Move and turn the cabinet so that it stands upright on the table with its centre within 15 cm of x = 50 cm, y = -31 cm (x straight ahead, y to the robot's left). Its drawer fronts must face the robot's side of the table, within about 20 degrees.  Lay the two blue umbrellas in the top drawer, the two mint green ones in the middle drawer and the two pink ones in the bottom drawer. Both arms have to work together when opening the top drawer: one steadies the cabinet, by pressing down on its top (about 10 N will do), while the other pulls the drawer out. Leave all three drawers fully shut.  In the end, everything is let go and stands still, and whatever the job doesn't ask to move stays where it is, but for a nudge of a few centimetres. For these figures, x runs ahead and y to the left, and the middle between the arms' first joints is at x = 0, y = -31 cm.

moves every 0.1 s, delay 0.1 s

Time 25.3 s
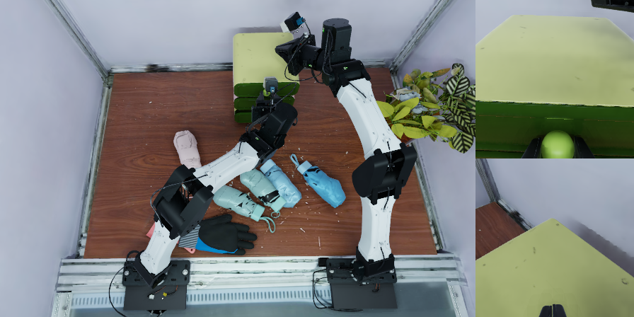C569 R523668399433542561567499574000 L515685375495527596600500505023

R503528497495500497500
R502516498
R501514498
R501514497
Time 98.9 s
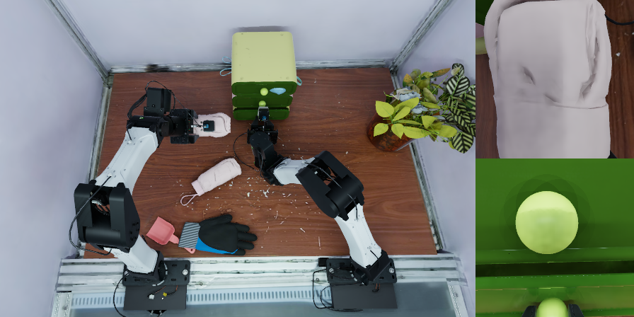C569 R514722375502525597600501498023 L461702356544580541500546411048

R498503479
R500503468
R501502454 L508501501
R500502445 L516501503498501499490
R500502441 L536502505496501499490
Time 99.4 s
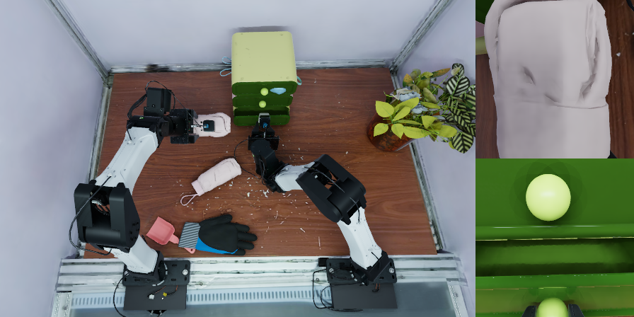C569 R514722365500525597600500499023 L462702356544580541500546411048

R500502440 L556503507495503499490
R500501441 L570504507494503500490
R499501441 L572507503494501502490
R499501445 L569509502494498504490
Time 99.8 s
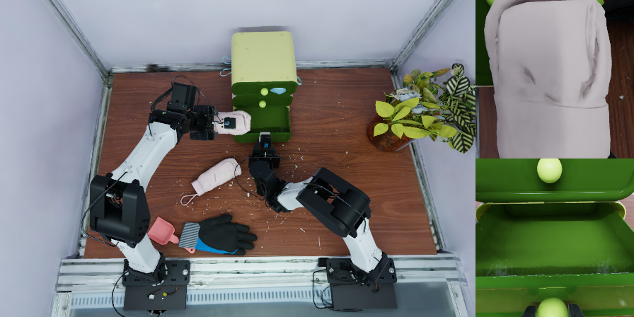C569 R514722349501525597600500499023 L484701357548580537494545411048

R499500449 L566509504496496505490
R500500461 L555513513496493504490
R500500471 L544518520496491503490
R500500481 L525521521495490502490
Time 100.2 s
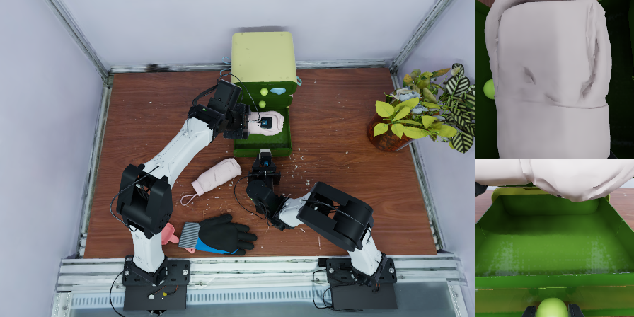C569 R514722338501525597600500499023 L505701358547581536493544410048

R500500487 L511521520495491501490
R501500489499499498520 L501516513496493502490
R501500490499499498520 L500510509497496501490
R501500490499499498517 L499507506498497501490
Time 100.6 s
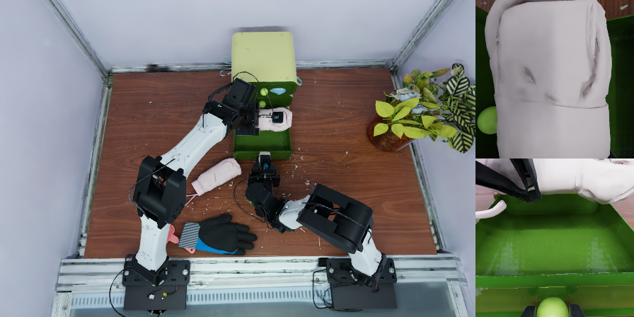C569 R514722336501526597600499500033 L510705362545582536498541409048

R503495493 L499507505
R503493497501502502500 L499508505
R502490499502502504500 L499508505
R502491501502503503500 L499507505
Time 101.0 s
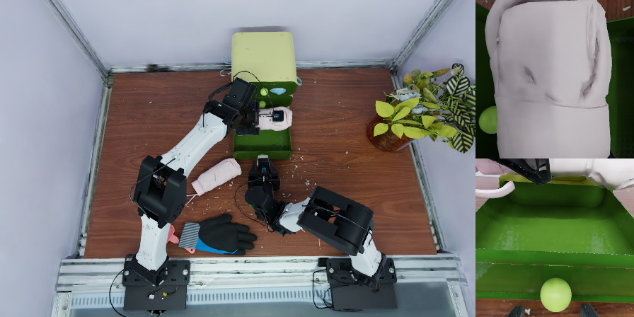C569 R513724334499528596600496502041 L510705363545582536500540408048

R502495500502502503500 L498505503
R502497491 L498503501
R501497481 L498500501
R506489477500500501500 L499499501
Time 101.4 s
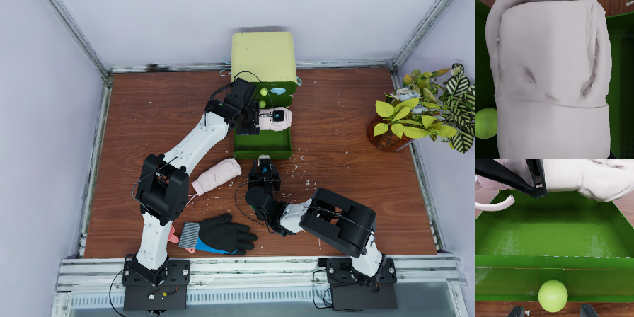C569 R514722331500527596600497501041 L510707363543583535500539408048

R512483479499500501500
R532471488496498500500
R546465494493496499500
R554463499490493498500
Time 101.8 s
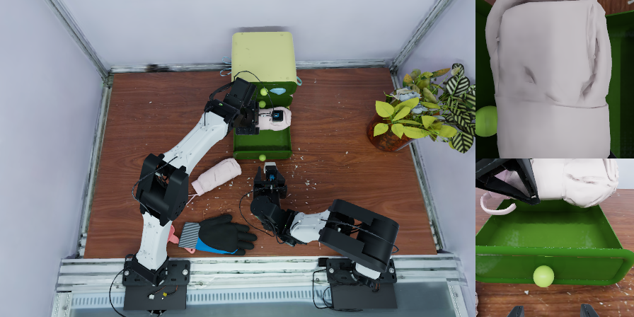C569 R521712325497528596600500503041 L510707364543583536500539408048

R554466504488490497500
R554473504486487494500
R554480501484484491500
R555482500483483490500
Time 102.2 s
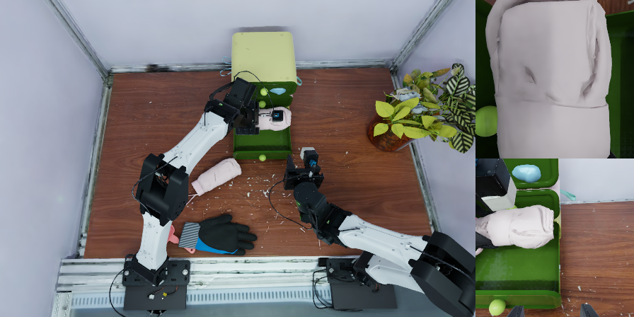C569 R544692329494530595600507504041 L510707364543583536500539408048

R553483498482482489500
R547482496483481490500
R539478495486480493500
R522486492488481495500
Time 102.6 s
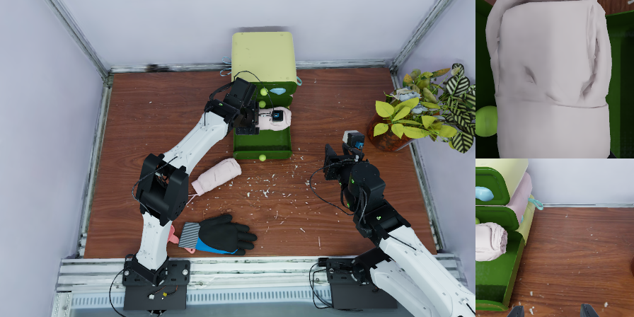C569 R565682331493539592600502507041 L510707364543583536500539408048

R508494491490482497500
R492501492493483498500
R489501495496487499500
R489497498499491500500
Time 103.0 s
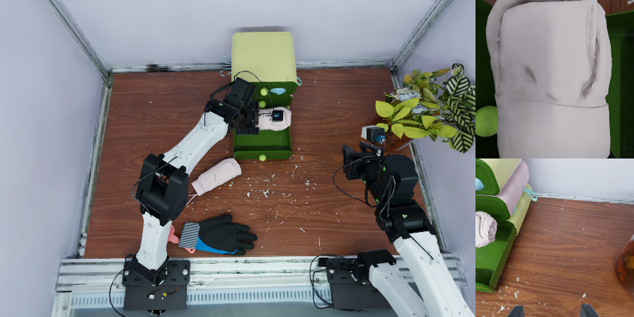C569 R573681329487547587599500515041 L510707364543583536500539408048

R492494500500493500500
R494492502501495500500
R495491502501495500500
R496491503502497500500
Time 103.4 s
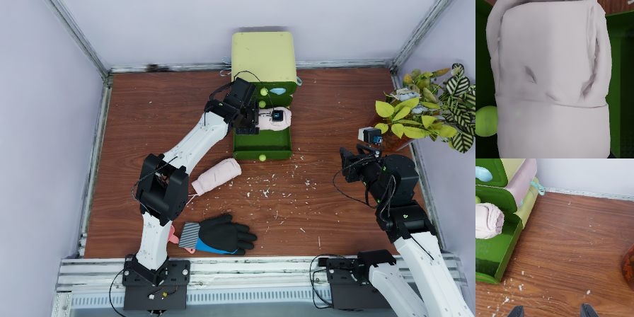C569 R571681328482548586598500521041 L510707364543583536500539408048

R498495503
R499500502
hold
hold
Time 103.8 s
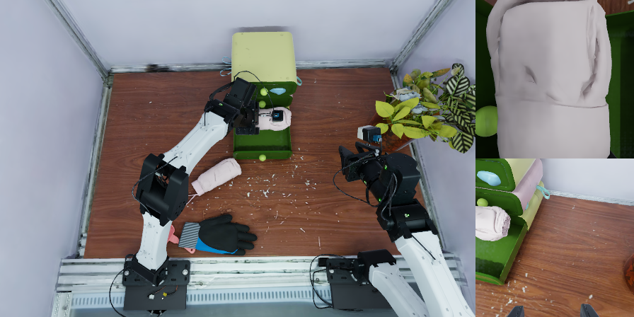C569 R570680328480548585597499523041 L510707364543583536500539408048

R501498501
R501498501
R500498501
hold
R501498501
R501498501
hold
L500508504
L500517507
L500530510
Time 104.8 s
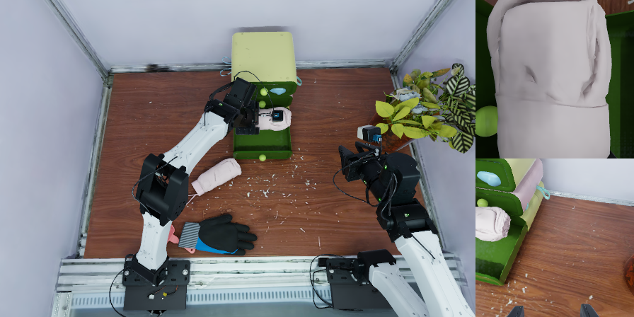C569 R570680329480548586597499523041 L510707364543583536500540408048

L500544513
L498548512
L498547509
L498536506
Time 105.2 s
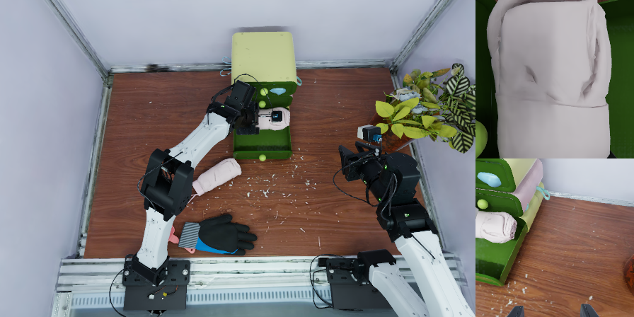C569 R570679329480547586597499523041 L510717368542583536501539408048

L500527506
L500520504
L500517501
L499515497499501500524
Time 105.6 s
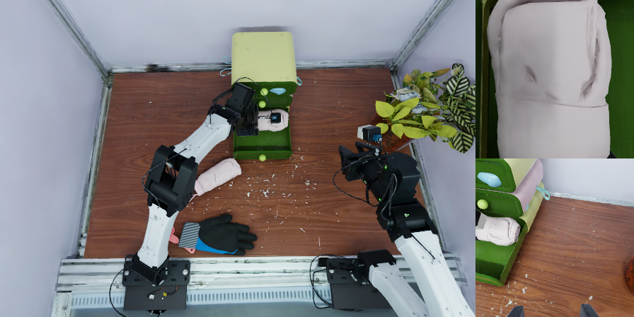C569 R570679329480547586597499523041 L510721370543582537502541409048

L499514493499501501524
L498514490498501501520
L497514486497501502500
L497511487497501502500
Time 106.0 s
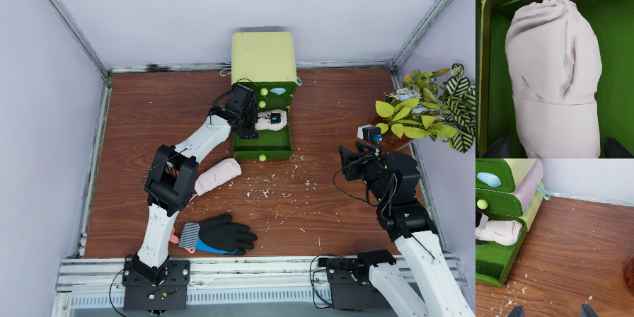C569 R570679329480547586597499523041 L510722370543581538502542409070

L497508489497501502500
L493496487
L488487484
L479471476
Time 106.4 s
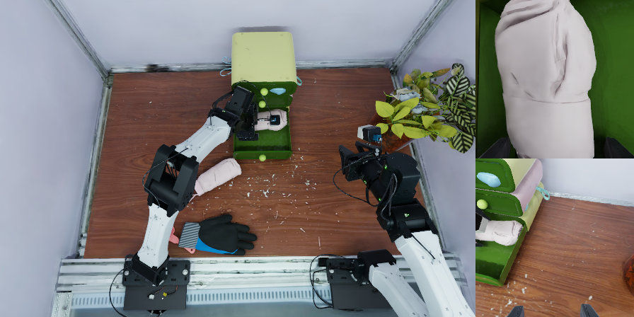C569 R570679329481547586597499522041 L509722369543582538502542409070

L473457470498501501500
L465456464495499501500
L461462462492497501500
L454479448484489500500
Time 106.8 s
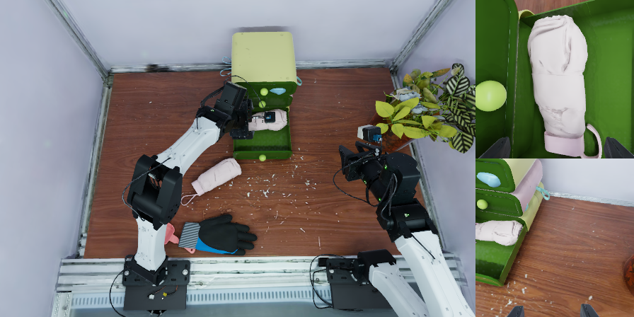C569 R570679329481547586597499522041 L502703363545579542505545411070

L447495435477482499500
L443509422473476498500
L443513420473473497500
L444517421474472496500
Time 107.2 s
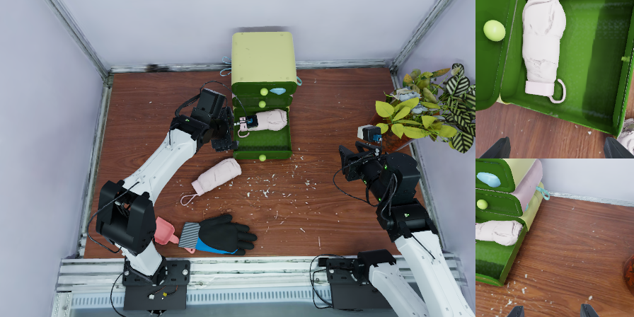C569 R570679329481547586597499522041 L487698345541583537524530408070

L444520423474472496500
L450521429476473496500
L456521433477475497500
L469519446481481498500
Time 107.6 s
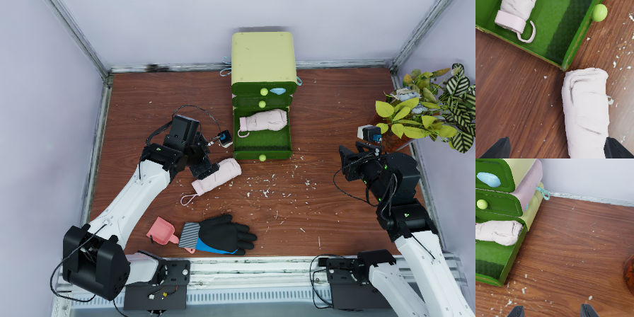C569 R570679329481547586597499522041 L471700325537587534550512414070

L477518457484486499500
L486518470487492500500
L490518477488496501500
L493516482490498501500
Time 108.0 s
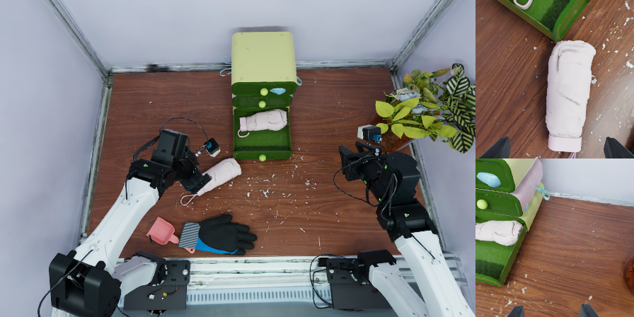C569 R570679329481547586597499522041 L467701319536587533559506420070

L494515483491499502500
L494515483491499502500
L494515483491500502500
L495513485493500502500
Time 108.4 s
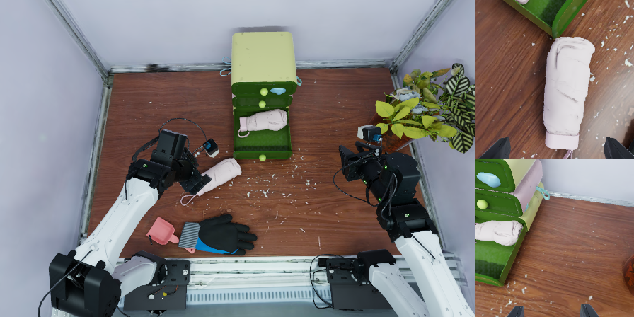C569 R570679329481547586597499522041 L466702317535589530560502420070

L496509490495500502500
L498505495
hold
hold
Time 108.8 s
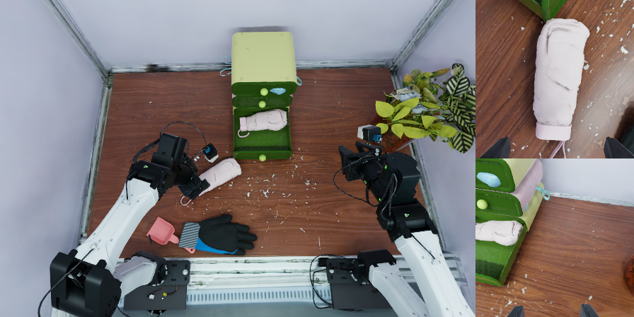C569 R570679329481547586597499522041 L465704314534590525560500420070

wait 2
L503508503
L506516506
L513531512
L519543518
L522546522503500499500
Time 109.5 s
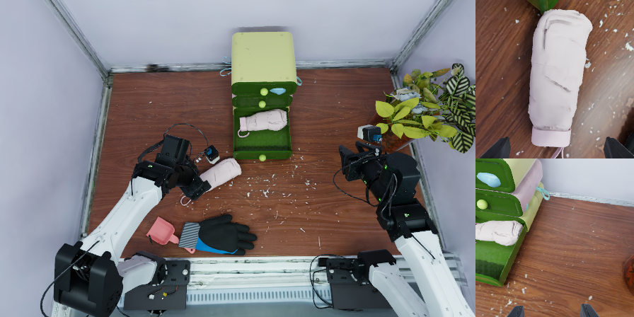C569 R570679329481547586597499522041 L466711314534591522561497420070

L522543525505499499500
L519532527508498498500
L518525526508499498500
L515517522508499499500
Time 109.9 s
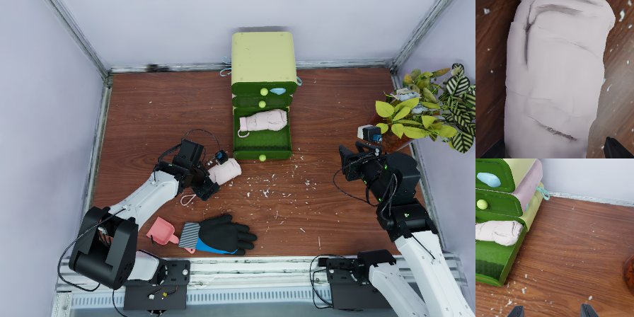C569 R570679329481547586597499522041 L472727318534592520560495420070

L512513519507499499500
L509507514506499499500
L505504511504499500500
L504502508503499500460
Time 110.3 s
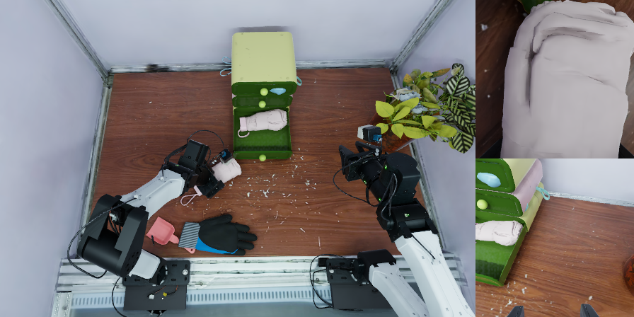C569 R570679329481547586597499522041 L474730321535591524561497421070

L503502506503500501460
L502502506503500501461
L502502506503500501465
L502502506502500501465
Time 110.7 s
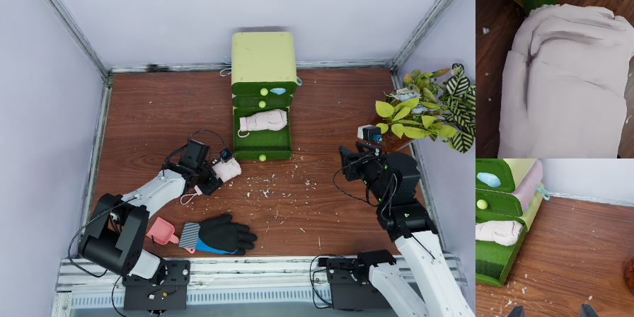C569 R570679329481547586597499522041 L475730321535591524561498421053

L502502505502500500465
L500493504
L499483502
L498468501
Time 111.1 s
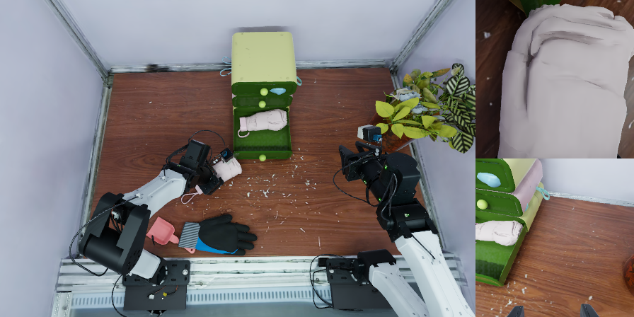C569 R570679329481547586597499522041 L475731322534591525561499420053

L497455499
L507440497501509498490
L517432496501517495490
L531431502500526495490
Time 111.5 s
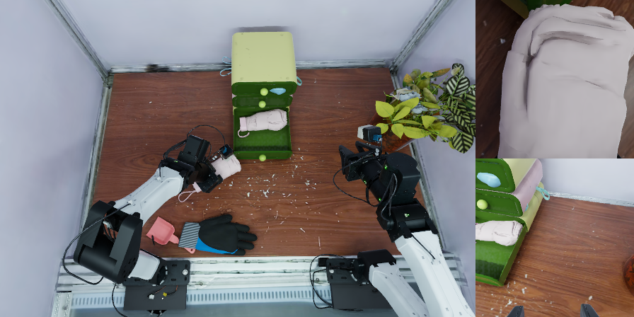C569 R570679329481547586597499522041 L476719323534591524558500418053

L541434503498532494490
L545445512498531496490
L543460516496528498490
L538476519495523500490
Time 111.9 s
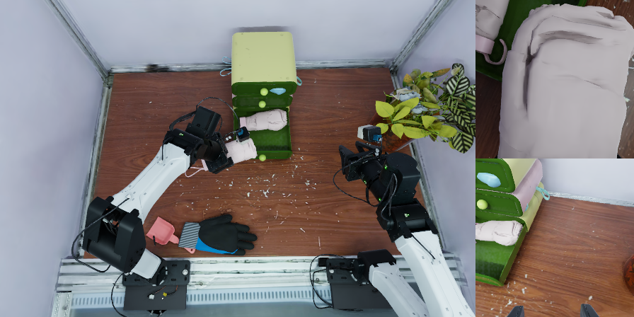C569 R570679329481547586597499522041 L490702334541589518534503406053

L536483523496520501490
L537491526498518501490
L538497528499516501490
L539507524500516500490
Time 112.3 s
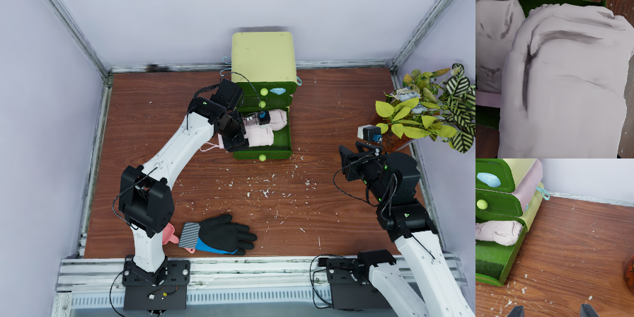C569 R570679329481547586597499522041 L502702348541591511518504402053

L537513520501516500490
L527511509500514499490
L520504503500512498490
L509493496500508498490
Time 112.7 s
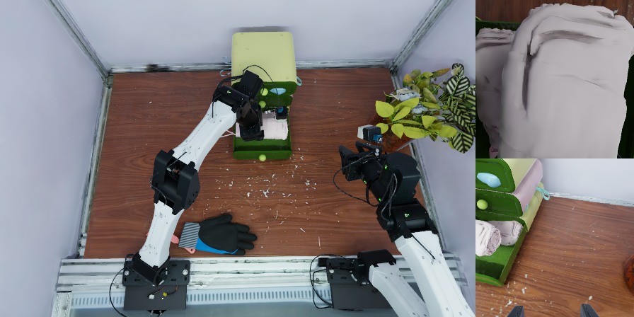C569 R570679329481547586597499522041 L513711355540591508506506400053

L505485495500505497490
L503482494500504496490
L503482494500503496490
L503482495500503496490
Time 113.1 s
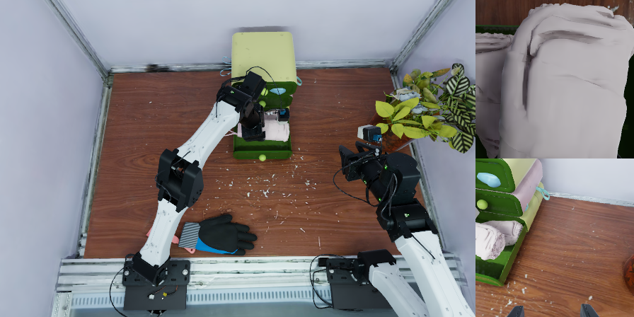C569 R570679329481547586597499522041 L513711356539592507504506400053

L503482495499503496490
L503482495500503496490
L503485496500502496490
L501492496
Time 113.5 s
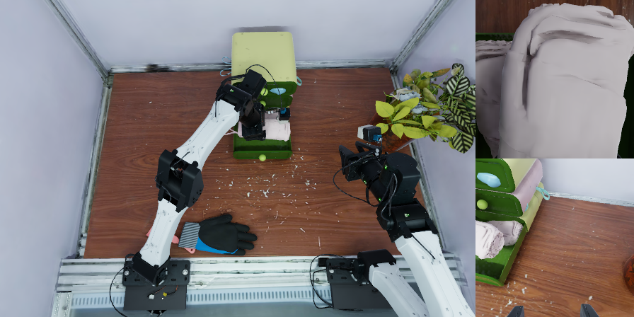C569 R570679329481547586597499522041 L514709355541591506502506400053

L500493497
L499493498
L499493499
L499494500
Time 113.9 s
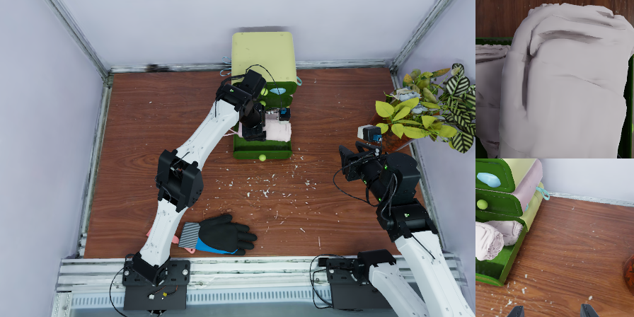C569 R570679329481547586597499522041 L514708354543590505501505400053

L499497500
hold
L499502500
L500502501
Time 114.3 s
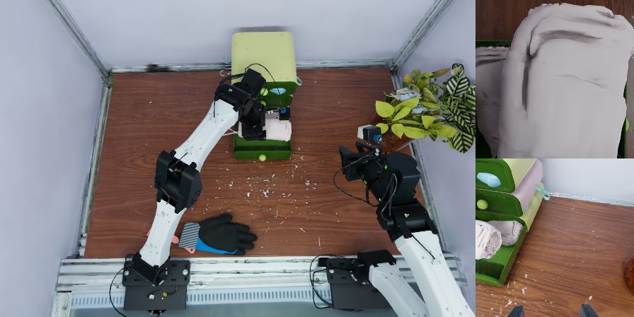C569 R570679329481547586597499522041 L514707354543590506501506400053

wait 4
L500508502
L500515502
L499527503
L500533504
L502529507
